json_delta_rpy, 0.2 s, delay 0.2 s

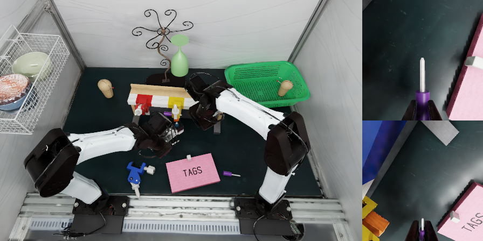R 299 -63 144, 19 13 -97, -79 -57 -22, 9. L 230 63 70, 28 -36 -89, -81 -59 -2, 15. Camera -153 -1 861, 54 1 -84, 2 -100 0

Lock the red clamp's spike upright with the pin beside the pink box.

{"right": {"grip": 0.08}, "left": {"position": {"x": 5.4, "y": 6.9, "z": 26.0}, "rotation": {"roll": -3.3, "pitch": -6.0, "yaw": -3.9}, "grip": 0.00}}
